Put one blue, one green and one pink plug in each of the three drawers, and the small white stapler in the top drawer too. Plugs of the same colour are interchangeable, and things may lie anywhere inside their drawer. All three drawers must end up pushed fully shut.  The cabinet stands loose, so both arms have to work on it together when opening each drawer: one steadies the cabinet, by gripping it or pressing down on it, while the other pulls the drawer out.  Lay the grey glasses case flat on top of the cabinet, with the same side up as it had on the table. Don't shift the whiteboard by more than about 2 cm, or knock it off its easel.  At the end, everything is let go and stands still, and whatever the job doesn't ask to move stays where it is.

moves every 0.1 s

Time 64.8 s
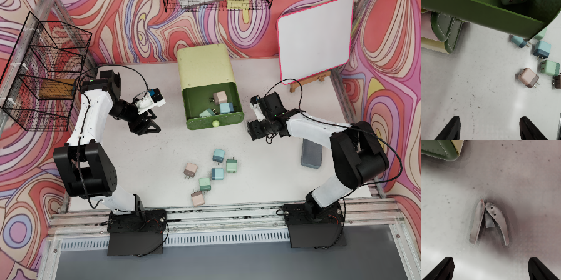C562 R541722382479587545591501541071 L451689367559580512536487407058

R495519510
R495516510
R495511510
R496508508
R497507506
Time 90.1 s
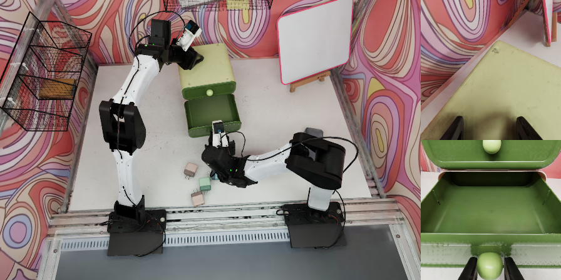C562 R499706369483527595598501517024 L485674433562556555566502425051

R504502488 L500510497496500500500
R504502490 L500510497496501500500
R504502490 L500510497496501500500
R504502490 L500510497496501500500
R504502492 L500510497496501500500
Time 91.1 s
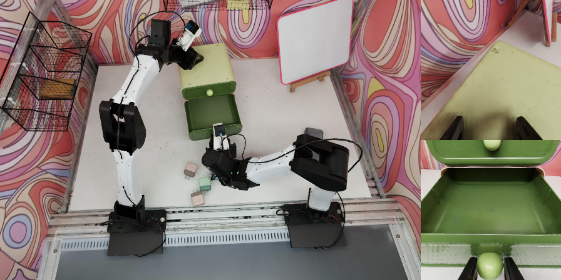C562 R500706366483528594598501518024 L485674433562556555566502425051

L500510497496500500500
L500510497496500500500
L500510497496501500500
L500510497496501500500
L500510497496500500500
L500510497496500500500
L500510497496501500500
R501501500500501500527 L500502498496501500500
R501501500500501500527 L500494498496500500500
R501500501500501500518 L499486497496500500500
R500497501 L498479497
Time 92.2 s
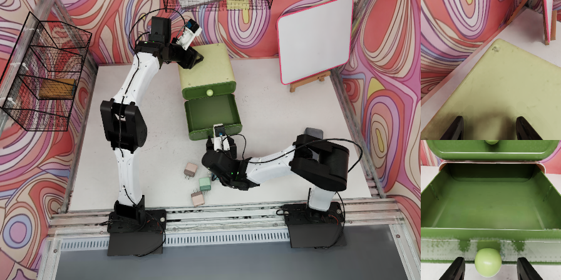C562 R501707366483530594598500518049 L485673433561560553566499425051

R500494487498501501500 L495471495
R500491472496501501500 L491464495
R501489474497501501500 L492465497505501498500
R499488477491504502500 L489459499508501497500
R499492482485506502500 L488452499511501497500
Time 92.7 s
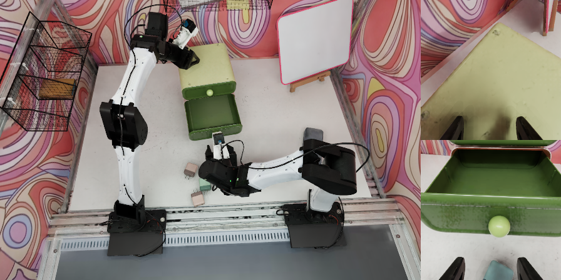C562 R500708356480537591598500521049 L481673429558567547568493427051

R496496479479507501500 L482447497512501496500
R497501473475506500500 L477443496515501496500
R500506471473506498509 L473439493516501496508
R502511470472506496509 L471436489518501496509
R502515469472506495511 L473431488520502496505
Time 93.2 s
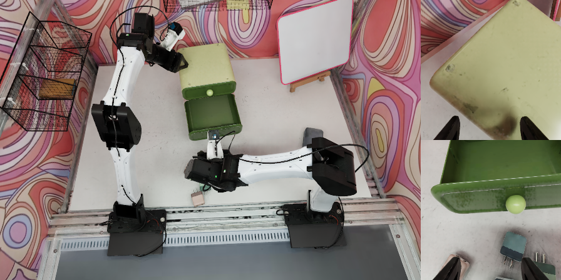C562 R495705347484563576599510513059 L469675424553573542573486433059

R504515477479505494507 L487427493524504495500
R507511485487504494500 L500423500527506494500
R508507493494502495500 L508427503527507494500
R501505488490503496500 L500427500526507494500
R497502490491502498500 L500428500526507494500
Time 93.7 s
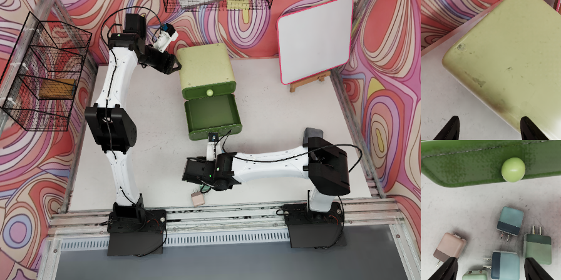C562 R496708342489574566599508508064 L464673421552574542574486434059

R496500493494501499500 L501428501526506494500
R500500497497501498500 L505428503527506494500
R498501490491502497500 L499426499527506494500
R497500491492502498500 L499428500527506494500
R497499493494501498500 L501427502528506494500
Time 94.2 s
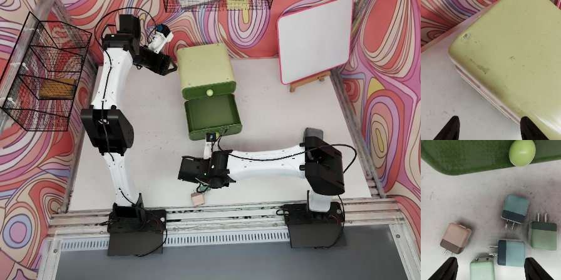C562 R494709339491581558600509504064 L460672419552574542575485435059

R501501496497500498500 L505428505528506495500
R498502489491502497500 L499427501528506495500
R497501491492502497500 L499428502528506495500
R497500493494501498500 L501428502527506495500
R501501497497500497500 L505428505528507495500
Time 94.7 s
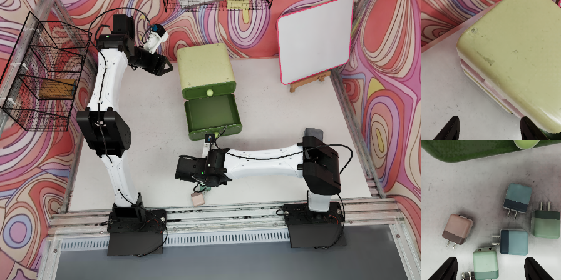C562 R493709336492586551600508502064 L457671417551574543576485436059

R499502489491502497500 L499428500528506495500
R498501491492502497500 L499427501528506495500
R497500493494501498500 L500427502528506495500
R501501497497500497500 L505428505528507495500
R499502490491502497500 L499428500528506496500
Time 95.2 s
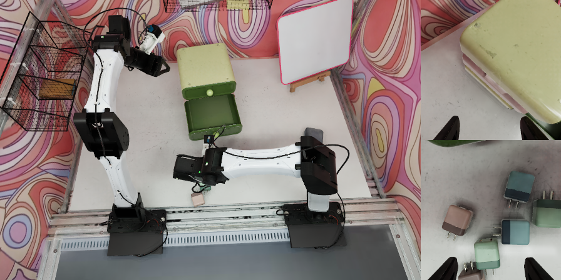C562 R492710333493590544600507500064 L455670416552574543576484437059

R498502491492502497500 L499428501528506496500
R498501494494502497500 L500428502528506496500
R498503490491502497500 L496428499528506496500
R497505486487503496500 L493429496528505496500
R495505485485503497500 L490428495528505496500
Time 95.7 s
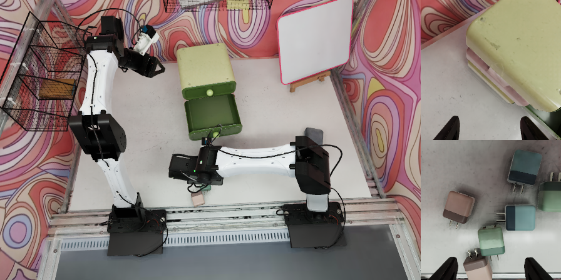C562 R490711330495594535600506497064 L451669414551574544576484438059

R499504489489503497500 L495428498528505497500
R502507492491502496500 L500430500529506497500
R502510496493502496500 L502433500528507497500
R501512498494502497500 L500434500528506497500
R501511500495502497500 L499432502528506497500
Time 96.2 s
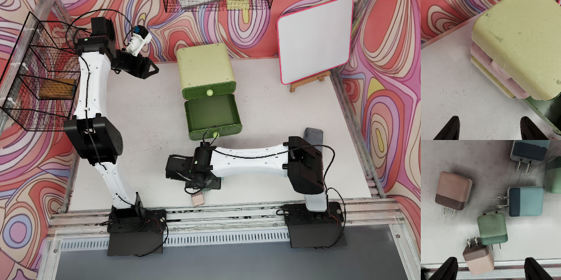C562 R489714325498597523600504495064 L446666411551573546578484439059

R500510501496502498500 L500434501528506498500
R500510502497502498500 L502434501528506498500
R499511502497502498500 L502434501528506498500
R500510503497502498500 L502434501528506498500
R501508504498501498500 L503435503528506498500
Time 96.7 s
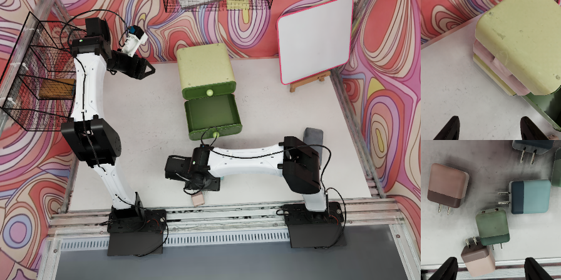C562 R489717324499598519600503493064 L443665409551572547578484440059

R501505504 L505437504527507498500
R501504504 L507438504527507499500
R502504504 L507438505527507499500
R502503505 L507437506528506499500
R502504505 L507437506528506498500
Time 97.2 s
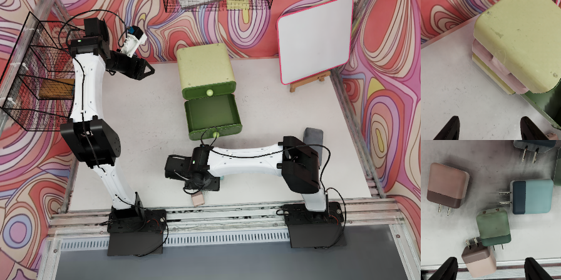C562 R488718324499598518600503493064 L443663408552571547577485438059

R502503504 L506439507527505499500
R502501503 L505449509523504499500
R501498502 L502465511518503500500
R500498501 L500484512511501500500
R500498501 L498497511505500500500
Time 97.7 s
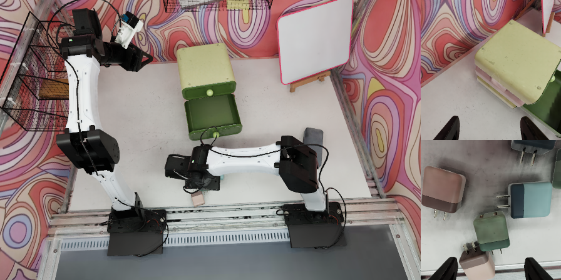C562 R489719325500598518600501492064 L445649408555560558574497433059

R500498501 L498501509
L499504506
L499505504
L499506503
L499507502
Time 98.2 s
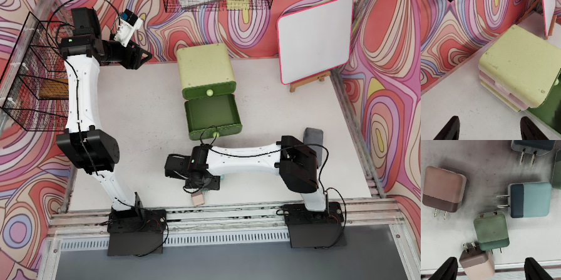C562 R489718325500598518600501493064 L445647410555558560574500433059

L499507502
L500507502
L500505501
L500503500
L500502499
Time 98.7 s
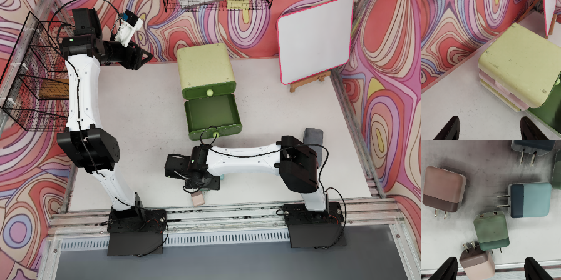C562 R489718325500598518600501493064 L445649410555558560574499433059

hold
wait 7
R499478496
R498456492
R499437488
R505431485
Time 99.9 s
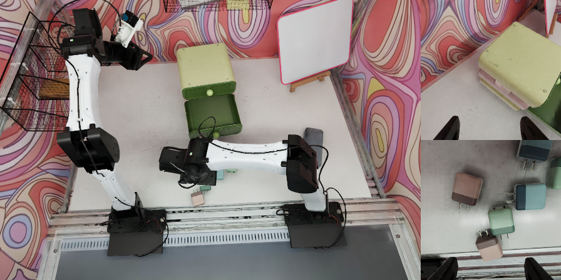C562 R485705325496598519600505493064 L445649410555559559574498433059

R512454484499500496500
R516477487498501495500
R517497490498501494500
R513500493499501496500
R508500493
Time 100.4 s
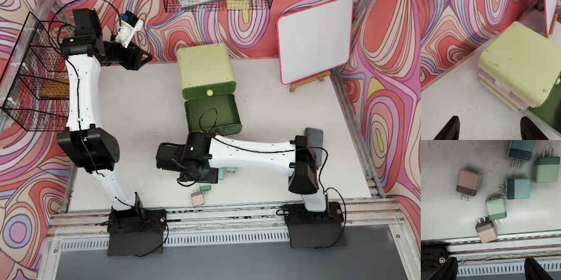C562 R487696323499598518600502492064 L445649410555559559574498433059

R506500494
R505499495
R503497496
R501496498
R500495499
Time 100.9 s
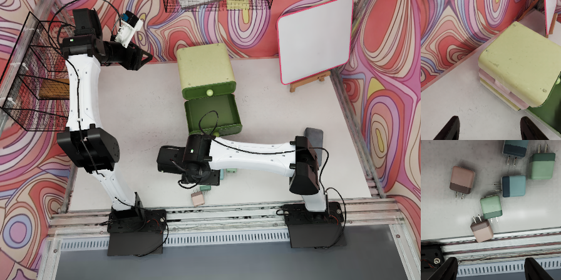C562 R489697322501598518600501492064 L445649410555559559574498433059

R500496499
hold
hold
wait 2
R500516503
R500530505
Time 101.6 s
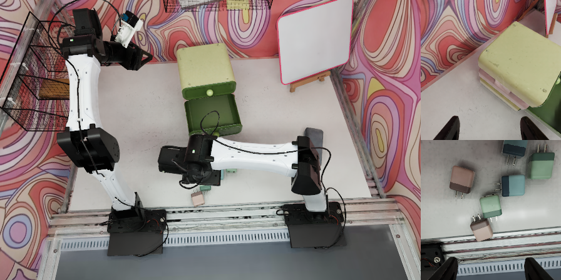C562 R490698321502598518600500492064 L445649410555559559574498433059

R499538507
R493528508
R489522509500499505500
R488518510500499505500
R491520510500500504500
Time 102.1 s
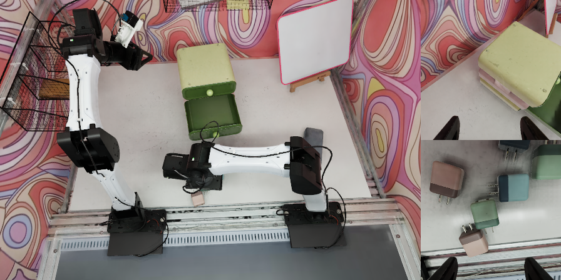C562 R491709322503598518600498492064 L445649410555559559574498433059

R493519508500500503500
R493517507
R493515507
R494514507
R496515507
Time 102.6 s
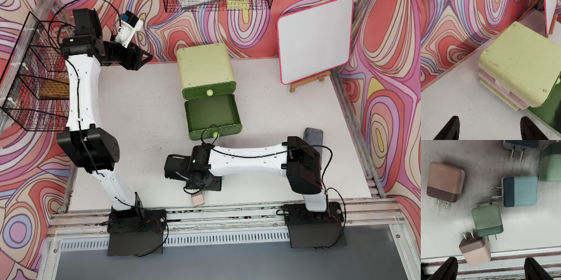C562 R490713323501598518600500492064 L445649410555559559574498433059

R496516507
R496515507
R496513507
R496511506
R496509505
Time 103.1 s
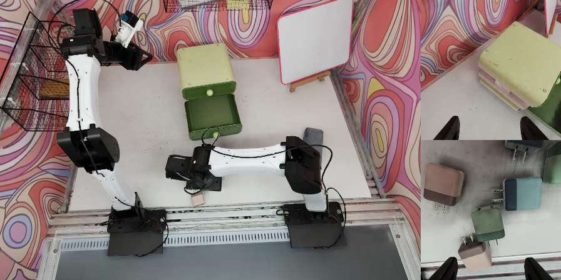C562 R490715323500598518600501492064 L445649410555559559574498433059

R497509505
R497509505
R497509505
R498509504
R499507502
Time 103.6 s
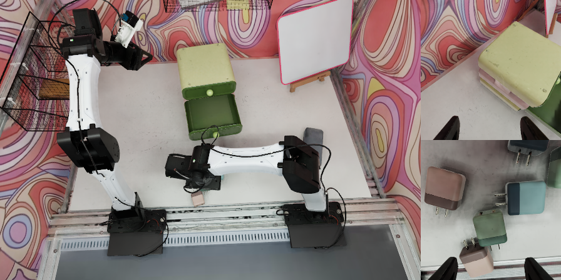C562 R489717325500598518600501492064 L445649410555559559574498433059

R499504500
hold
hold
hold
R499478496
R499456492
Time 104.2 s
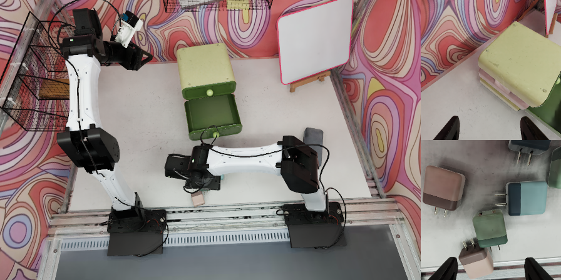C562 R489717324501598518600501492064 L445649410555559559574498433059

R499436489
R502427486
R510449485
R515472488499500495500
R517493491499501494500
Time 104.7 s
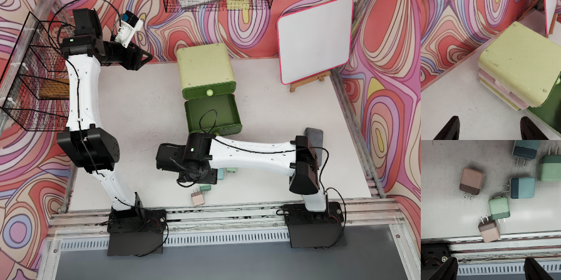C562 R486697322498598518600504493064 L445649410555559559574498433059

R512495494499501496500
R507495495
R505495495
R504495496
R502495497
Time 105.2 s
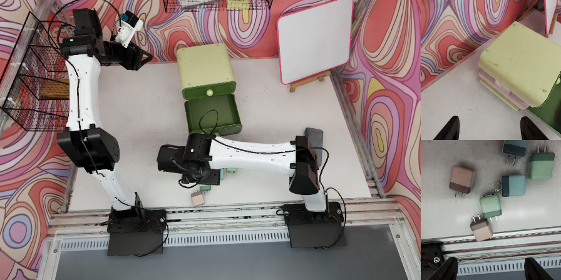C562 R489697322501598517600500492064 L445649410555559559574498433059

R500495498
R500495499
R499495500
R499495500
R499496500
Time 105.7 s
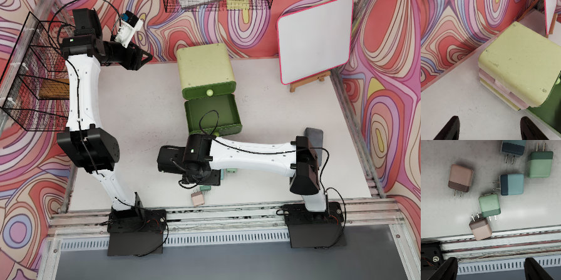C562 R489696321502599517600500492064 L445649410555559559574498433059

R499497500
R499498500
hold
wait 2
R499515503
R499530505
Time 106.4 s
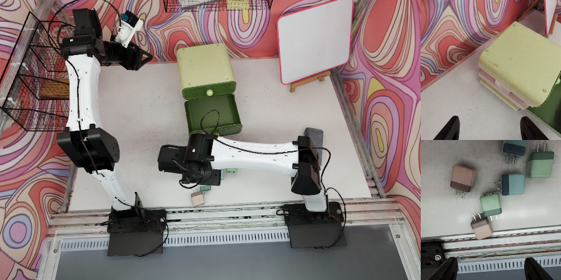C562 R489697321501598517600501492064 L445649410555559559574498433059

R499541507
R497535508
R494529508
R494526509
R497527510
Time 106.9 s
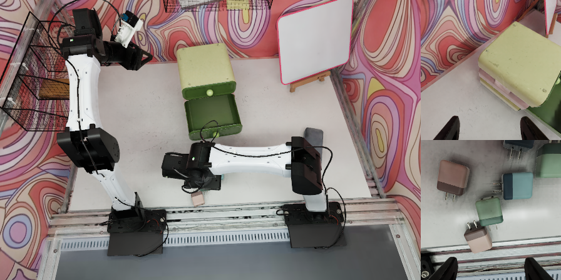C562 R489708321501599517600501492064 L445649410555559559574498433059

R498524509
R498521509
R499521508
R500520507
R501520507
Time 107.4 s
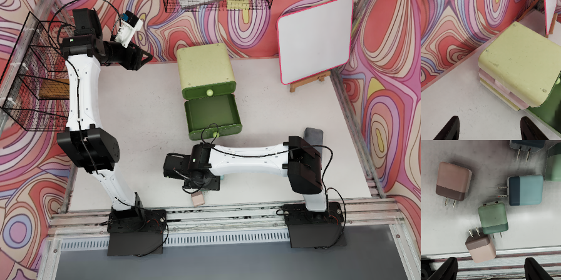C562 R488712323498598518600503492064 L445649410555559559574498433059

R503521507
R503522507
R503519506
R503517505
R503516505500500497500
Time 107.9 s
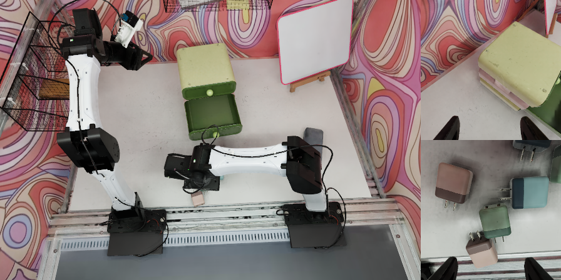C562 R488714323497598518600504492064 L445649410555559559574498433059

R505516505500500496500
R505515505500500496500
R505515505500500496500
R505514504500500496500
R503510503
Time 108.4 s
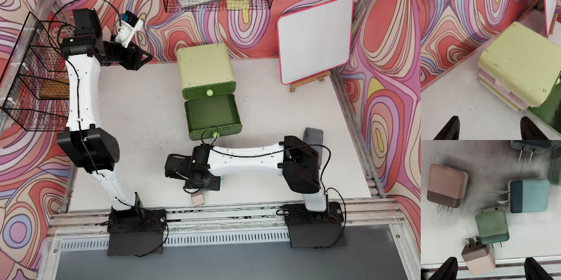C562 R489717324500598517600502492064 L445649410555559559574498433059

R501505502
hold
hold
hold
R499477497
R499455494
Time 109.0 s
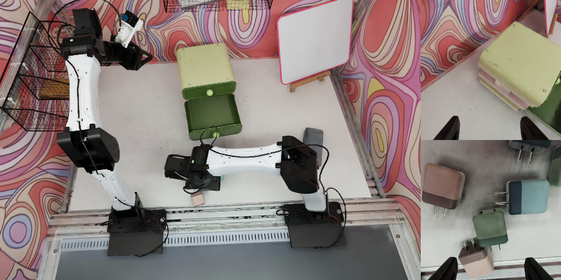C562 R489716324501598517600501493064 L445649410555559559574498433059

R498435490
R502426487
R510448486
R515472488499501495500
R517492491499501494500
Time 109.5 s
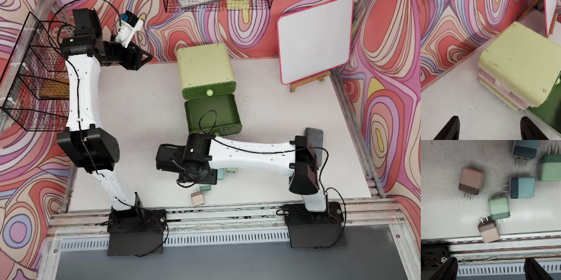C562 R486697322497598518600504493064 L445649410555559559574498433059

R512494494499501496500
R506494494
R504494495
R502494495
R500494497
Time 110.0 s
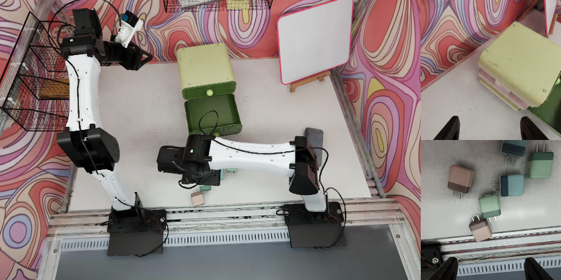C562 R489697321502598517600499492064 L445649410555559559574498433059

R499494498
R498495500
R499496500
R499497500
R500498500
R500498500
R500498500
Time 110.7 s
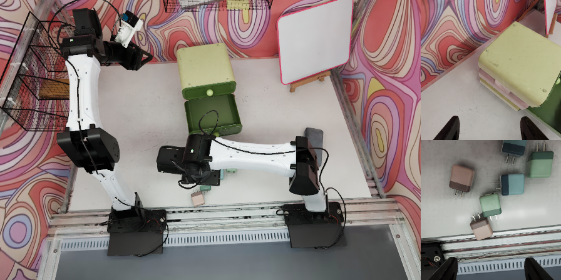C562 R489696321502598517600500492064 L445649410555559559574498433059

hold
hold
hold
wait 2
R500516503
R500530505
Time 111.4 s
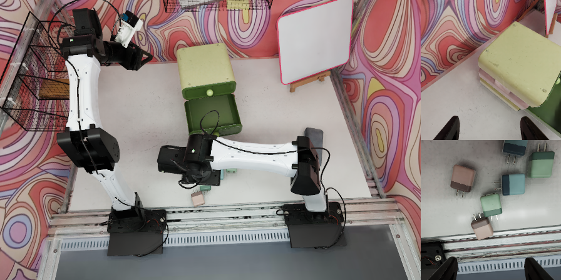C562 R489697321501598518600500492064 L445649410555559559574498433059

R500540507
R496532507
R493527509501499503500
R493524510501499503500
R497525509
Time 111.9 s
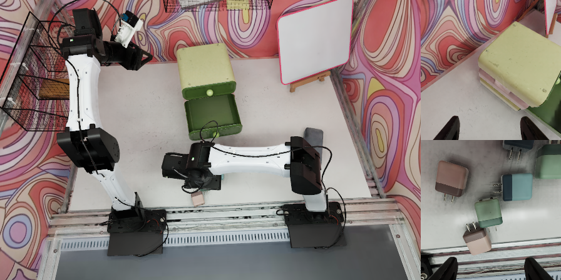C562 R490708322502598517600500493064 L445649410555559559574498433059

R497522508
R497519508
R498516507
R499516507
R501517507
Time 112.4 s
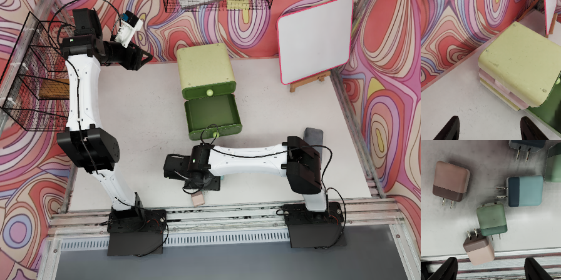C562 R489713323499598518600502493064 L445649410555559559574498433059

R501517507
R502518507
R502515506
R502513505
R502511504
